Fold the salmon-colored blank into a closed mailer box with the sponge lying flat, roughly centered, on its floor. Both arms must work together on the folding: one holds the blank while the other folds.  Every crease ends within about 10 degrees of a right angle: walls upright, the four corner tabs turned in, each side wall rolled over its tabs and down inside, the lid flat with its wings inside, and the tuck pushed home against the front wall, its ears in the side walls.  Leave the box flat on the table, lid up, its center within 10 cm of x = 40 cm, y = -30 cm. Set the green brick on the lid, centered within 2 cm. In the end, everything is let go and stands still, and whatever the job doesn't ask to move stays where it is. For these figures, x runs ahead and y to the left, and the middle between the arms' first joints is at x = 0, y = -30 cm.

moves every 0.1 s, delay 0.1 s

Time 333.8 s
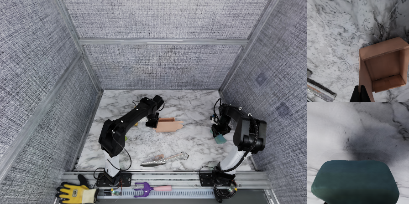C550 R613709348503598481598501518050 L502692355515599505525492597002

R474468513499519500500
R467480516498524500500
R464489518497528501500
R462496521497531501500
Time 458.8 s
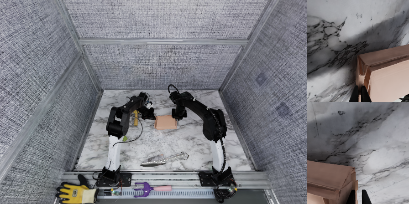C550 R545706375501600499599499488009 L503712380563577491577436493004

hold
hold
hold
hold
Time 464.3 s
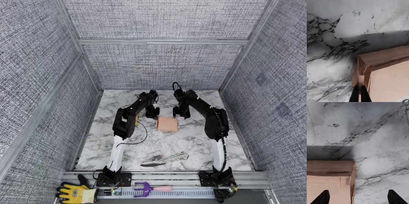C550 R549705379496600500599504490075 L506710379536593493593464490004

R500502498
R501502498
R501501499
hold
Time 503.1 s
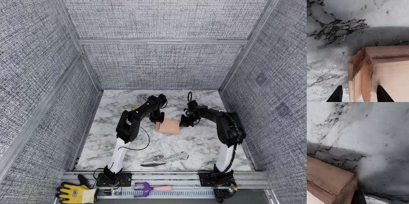C550 R550718370451587505586550488000 L509711372514599498598486487044

R511472497500500495500 L498502500
R509469497500501492500 L498502500
R509469496501501490500 L498502500
R504477495500502488500 L498502500
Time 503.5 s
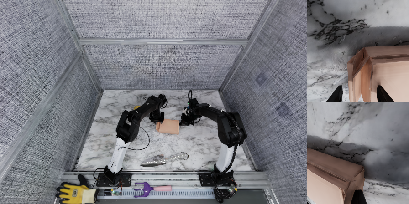C550 R550712370451587504586549489000 L509711372514599498598486487044

R498484495500502487500 L498502500
R487489495499502484514 L498503500
R480490498499503482508 L498502500
R476492500499504479512 L498502500
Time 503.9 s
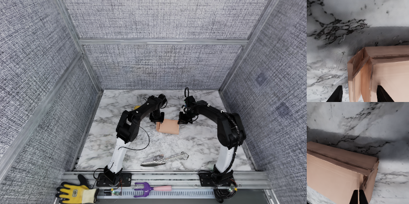C550 R542706370458591503590542492010 L509711372514599498598486487044

R478500500497506477505 L498502500
R483505498496507476513 L498502500
R497507498496508480509 L498502500
R510506498498508484505 L498503500
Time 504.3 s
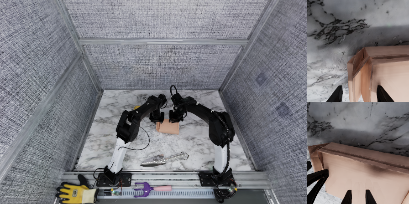C550 R528705370469595501595531494022 L509711372514599498598486487044

R520505498498507487500 L498503500
R521504500500506489500 L498502500
R518503502500505491500 L498502500
R516502503501505492500 L498503499
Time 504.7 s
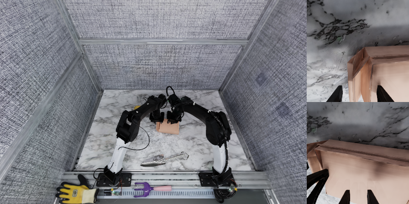C550 R530706369474597500596526491022 L509711372514599498598486487044

R514502503501504493500 L498503500
R510501503501503495500 L498502500
R506500502501501497500 L498503500
R502499501 L498502500
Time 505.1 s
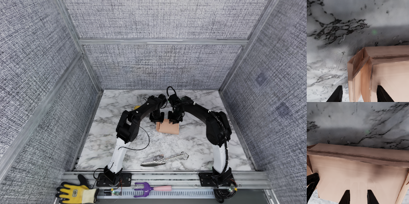C550 R533706369480598501597520488022 L509711372514599498598486487044

L498502500
L498502500
L498502500
L498502500
L498502500
R510499501500500497505 L498502500
R521499502499500494505 L498502500
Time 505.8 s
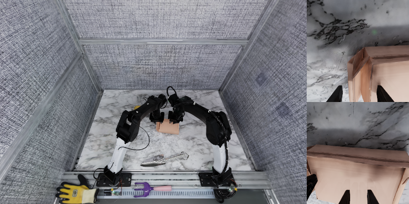C550 R533706369481598501597519488024 L509711372514599498598486487044

R531499502499500491506 L498502500
R535499502499499489500 L498502500
R525499499499498491500 L498502500
R520501498499497494500 L498502500
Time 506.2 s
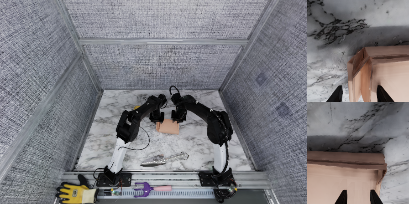C550 R542706371489599500598511485029 L509711372514599498598486487044

R518504499500497496500 L498502500
R515504499500497497500 L498502500
R513507497500498497500 L498502500
R507508496 L498502500
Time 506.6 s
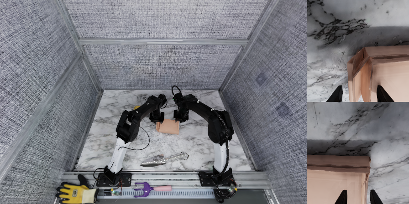C550 R546707371492600500599508486029 L509711372514599498598486487044

R505510495 L498502500
R505509497 L498502500
R507506497 L498502500
R509503497 L498503500
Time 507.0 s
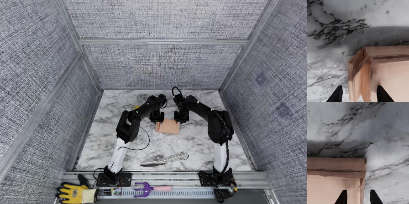C550 R547709370493600499599507487029 L509711372514599498598486487044

R509501498 L498502500
R509499497 L498502500
R509497497 L498502500
R508497496 L498502500
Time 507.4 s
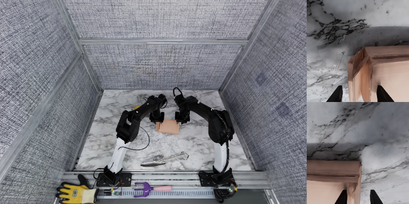C550 R549711371493600499599507487030 L509711372514599498598486487044

R507497496 L498502500
R505497496 L498502500
R504497496 L498502500
R504497496 L498502500
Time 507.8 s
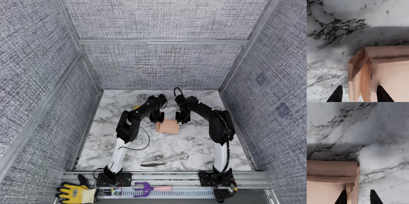C550 R550711371493600500599507487030 L509711372514599498598486487044

R504497497 L498502500
R503497498 L498502500
R502498499 L498502500
R501498499 L498502500
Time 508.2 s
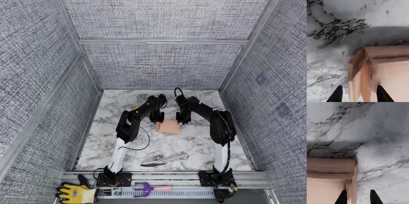C550 R550710370493600500599507488030 L509711372514599498598486487044

L498502500
L498502500
L498502500
L498502500
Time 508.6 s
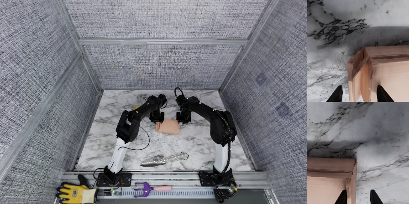C550 R551710370493600500599507488030 L509711372514599498598486487044

L498502500
L498502500
L498502500
R501500500 L498502500
R502500500 L498502500
R502500500 L498502500
R503500500 L498502500
L498502500
L498502500
L498502500
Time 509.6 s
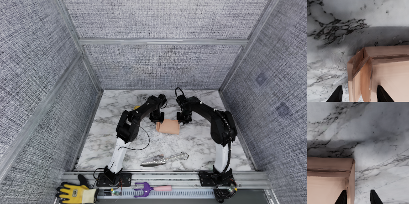C550 R551710370493600500599507488030 L509711372514599498598486487044

L498502500
L498502500
L498502500
L498502500
L498502500
L498502500
L498502500
L498502500
L498502500
L498502500
L498502500
L498502500
R494498499 L498502500
R490495497 L498502500
R490496493500500501512 L498502500
R492496490500501501512 L498502500
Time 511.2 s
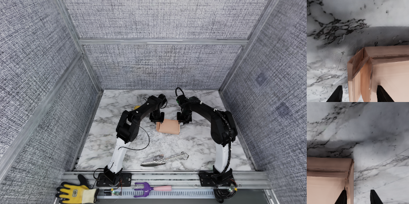C550 R551710369493600500599507488035 L509711372514599498598486487044

R492499489500501501507 L498502500
R493503492 L498502500
R493506497 L498502500
R493508499 L498502500
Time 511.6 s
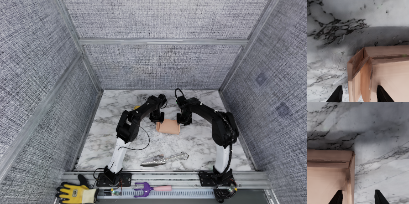C550 R551710366493600500599506488041 L509711372514599498598486487044

R493505500 L498502500
R493503500 L498502500
R494503500 L498498499499501499500
R494503500 L499494498499501497500
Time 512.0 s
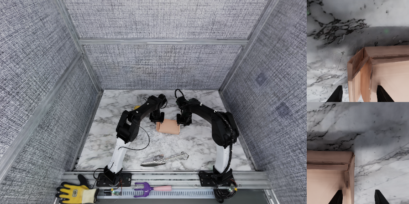C550 R551710366493600500599507488041 L509711372514599498598486487044

R494503500 L500494498498501491500
R494503500 L501494498498501486500
R496503500 L504494497498501488500
R498503499 L507494497500502492500
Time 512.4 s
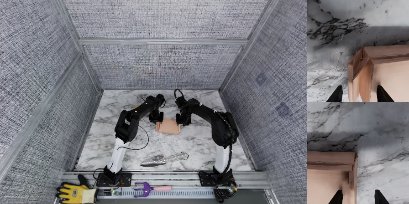C550 R549710367492600501599508488041 L509712371524597495597476490044

R501503499 L509493498501503497500
R502503499 L511493497502503498500
R502503499 L513493496502503498500
R502502499 L516493496502503498500
R502502499 L518493496502503498500
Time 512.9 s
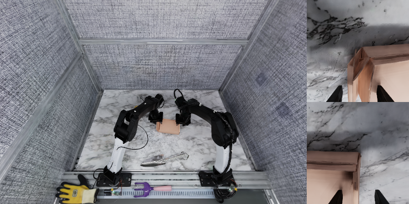C550 R549710367492600501599508487041 L510712371524597494596475490044

R501502499 L519493496502503498500
R501502499 L515493498
R501502499 L512494500
R501502499 L510494500
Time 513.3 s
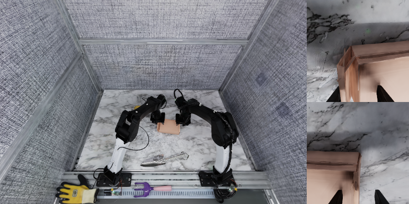C550 R549710367492600501599508487041 L513712370525597494596475488044

R501502499 L509493500
R501502499 L509493500
R501502499 L509493500
R501502499 L509493500
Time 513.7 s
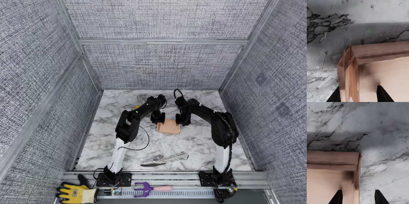C550 R549710367492600501599508487041 L513712370525597494596475488044

R501502499 L508494500
R501502499 L504494502
R501502499 L502494503
L501494503
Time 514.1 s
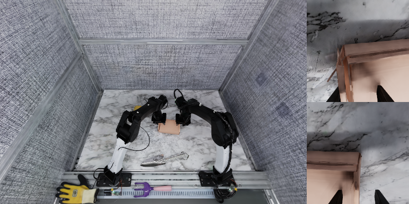C550 R549710367492600501599508487041 L515712369525597494596475487044

L501494503
L501494503
L501494503
L501494503
L501494503
L501495503
L501495503
L501495503
L500496503
L500497502
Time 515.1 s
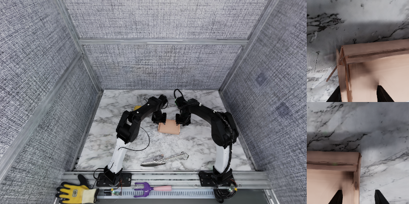C550 R549711367492600501599508487041 L516711370526597494596474487044

L499497501
L499498501
L499498501
L499498501
L499498501
L499498501
L499498501
L499498500
L499498500
L500498500
hold
L501498500
L502498500
L502498500
L501498500
L498495500
L495492501
L491483501501503504500
L488476499502506508500
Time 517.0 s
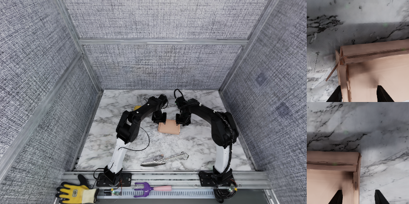C550 R549711367492600501599508487041 L516710370526596494596474486044

L488479498503513510500
L486490495503518511500
L484502492501522512495
L486507492500524513495
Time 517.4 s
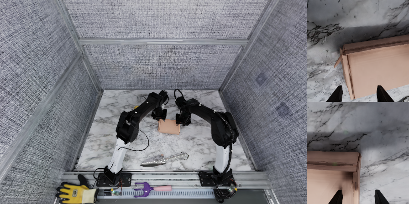C550 R549711367492600501599509487041 L514702372521598498594479474042

L489510493501525513487
L491516494501526513490
L491524493499526514486
L492526494499526514491
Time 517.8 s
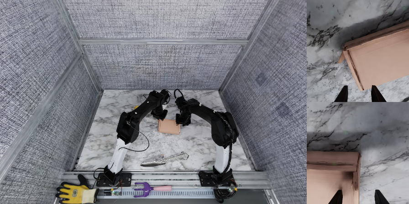C550 R549711367492600501599509487041 L513700371514599499587487452026

L493524496499526514485
L493522496500526513490
L494522497500522512484
L494523496499519511489
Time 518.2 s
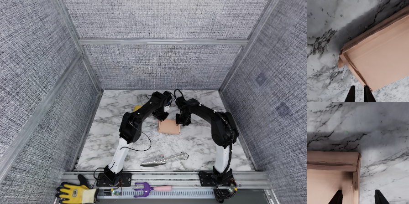C550 R549711367491600501599509487041 L513701371507600501575495434002

L494523497498513510500
L494522497497509509500
L494520497496505507500
L494518497496503507500
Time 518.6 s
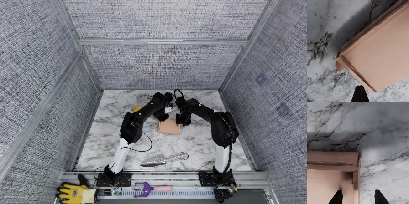C550 R549711367491600501599509487041 L513703371504600501568498427000

L495517497496503506500
L495517497496502506500
L495516496496502505500
L497510497498501504500
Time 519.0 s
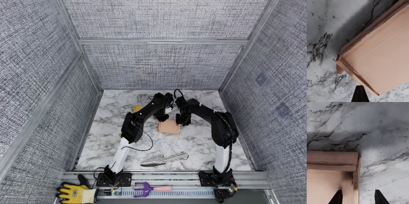C550 R549711367491600501599509487041 L512706371501600499567498426000

L499503498
hold
hold
hold
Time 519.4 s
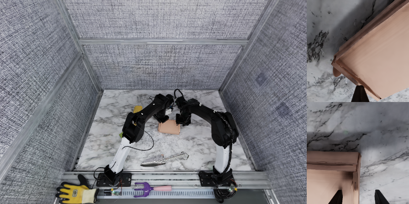C550 R549711367491600501599509487041 L512707370499600498566499425000

hold
L499503500
L499506500
L499509500
L499510500
L500507501
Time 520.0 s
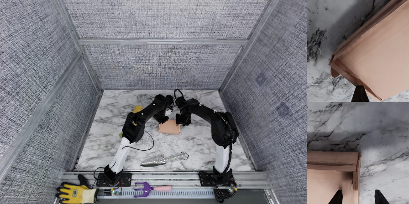C550 R549711367491600501599509487041 L511709369498600497566499425000

L501504502
L501503502
L501503502
L501496502
L501489502
L498488501499493494500
L495488500497487490500
L492489498495481486500
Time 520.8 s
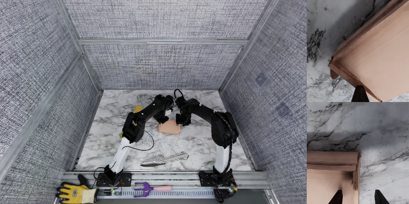C550 R549711367491600501599509487041 L512709369499600497568498426000

L489487497493477483500
L490486498493476482500
L494485499493476481500
L498485499495476480500
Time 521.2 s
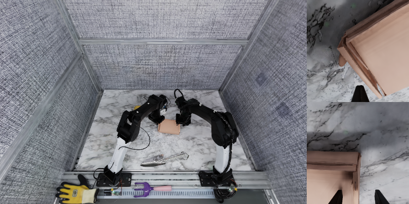C550 R549711367491600501599509487041 L505710367511599488581484443000

L500485499495476479500
L501487500496475479500
L502488502496475478500
L503490503496475478500
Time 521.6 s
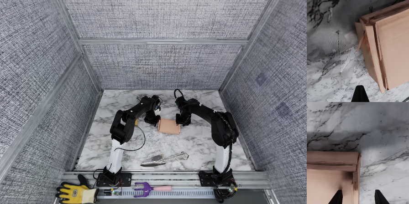C550 R549711367491600500599509487041 L502711364527595485588469465000

L504490504496475478500
L507491506498481482500
L510492507500487486500
L512492508502492489500
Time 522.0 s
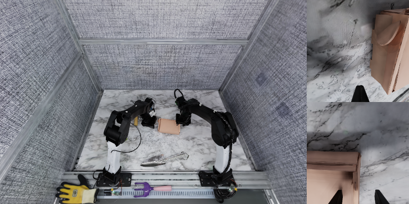C550 R549711367491600500599509487041 L501714363541590487589458485000

L510492506502495490500
L510492505502496492500
L512491504502497493500
L513491504502497494500
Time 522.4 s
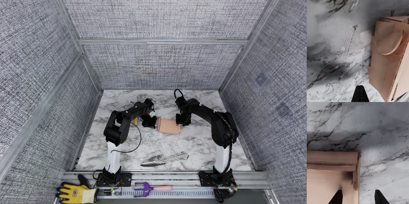C550 R549711367491600500599509487041 L502715364544589489588455487000

L511491502502498494500
L509492501501498495500
L508491500501499495500
L508490500501499495500
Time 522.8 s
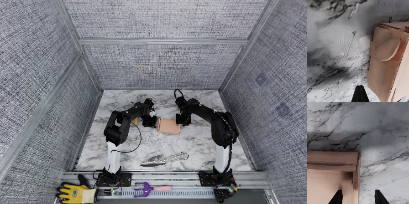C550 R549711367491600500599509487041 L503716365545589490588454488000

L507490500501500495500
L507490500501500495500
L506491500501500496500
L505491500501500497500
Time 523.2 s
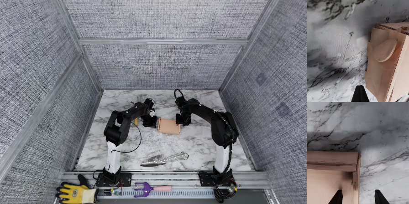C550 R549711367491600500599509487041 L504715365547588490587453489000

L503493500
L501496500
hold
hold
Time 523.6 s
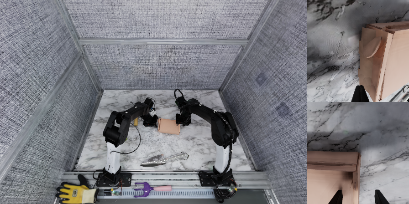C550 R549711367491600500599509487041 L505713365548587491586451488000

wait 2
L502503500
L505505500
L507507499
L509510499
L507512499
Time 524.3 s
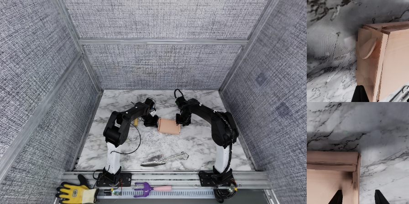C550 R549711367491600500599509487041 L507713364549587492586450487000

L506514500
L503514500
L502516500
L502518500
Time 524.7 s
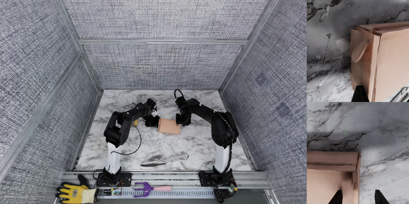C550 R549711367491600500599509487041 L509714364550586493586450487000

L503518499
L503519499
L502519499498500502500
L501518499497500502500
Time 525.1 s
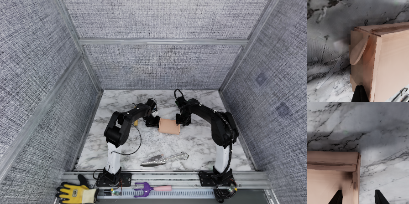C550 R549711367491600500599509487041 L509714364550586493585449487000

L500517499497500502500
L500516499497500502500
L500516499497500502500
L500513499498500502500
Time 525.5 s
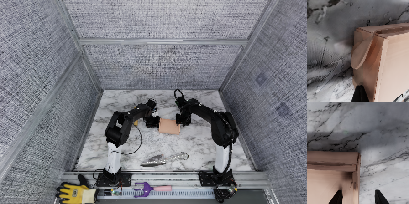C550 R549711367491600500599509487041 L509717364549587492586450488000

L500507500
hold
hold
hold
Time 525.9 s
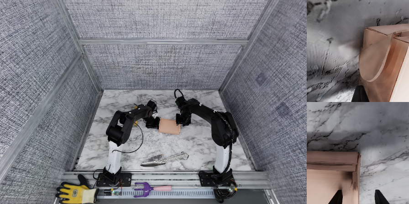C550 R549711367491600500599509487041 L509718364549587491586451489000

L495495503503502500500
L489490505505504499500
L488485509511508498514
L488481511516513496506
L489476515520515495506
L493473519523517494500
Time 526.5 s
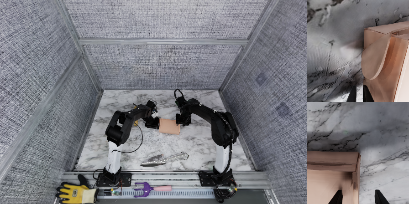C550 R549711366491600500599509487041 L508718365549587493584451477005

L495472522524518493509
L495473523525518493506
L495477518519513494500
L496476516518512494500
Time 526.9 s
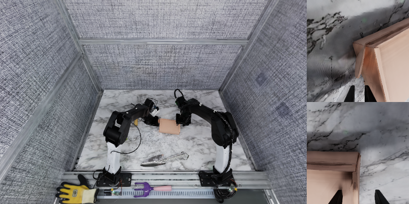C550 R549711366491600500599509487041 L507715370552585501576453455013

L497476516517512494500
L497476516517512494500
L497477514514509494500
L497476513514508494500
